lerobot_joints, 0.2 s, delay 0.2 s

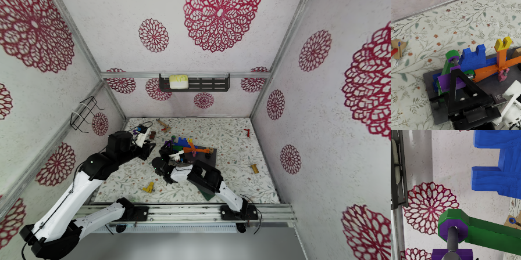R joints 66 131 81 50 77 89, 354 95 181, 98 -18 2, 2 -1 -100, 26. L joints -30 56 73 -50 -1 -2, 254 156 329, 72 -40 -57, -49 -87 0, 27. Camera -118 -61 887, 64 -1 -77, -1 -100 0
{"right_j1.pos": 66.1, "right_j2.pos": 130.6, "right_j3.pos": 81.0, "right_j4.pos": 50.2, "right_j5.pos": 77.0, "right_j6.pos": 88.9, "right_grip.pos": 31, "left_j1.pos": -30.2, "left_j2.pos": 55.8, "left_j3.pos": 72.8, "left_j4.pos": -50.0, "left_j5.pos": -1.4, "left_j6.pos": -1.7, "left_grip.pos": 32}

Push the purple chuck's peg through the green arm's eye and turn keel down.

{"right_j1.pos": 64.8, "right_j2.pos": 131.2, "right_j3.pos": 82.0, "right_j4.pos": 50.1, "right_j5.pos": 75.8, "right_j6.pos": 88.8, "right_grip.pos": 0, "left_j1.pos": -30.2, "left_j2.pos": 55.8, "left_j3.pos": 72.8, "left_j4.pos": -50.0, "left_j5.pos": -1.4, "left_j6.pos": -1.7, "left_grip.pos": 31}
